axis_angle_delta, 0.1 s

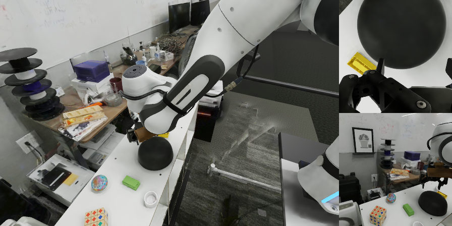R 645 92 100, 6 -13 -99, 57 82 -7, 88. Camera 356 477 633, 33 -70 -63, -90 -43 0

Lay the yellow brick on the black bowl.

position: -1.2 -4.3 0.0; rotation: -0.07 -0.22 -0.97 13.4; gripper: 8.8
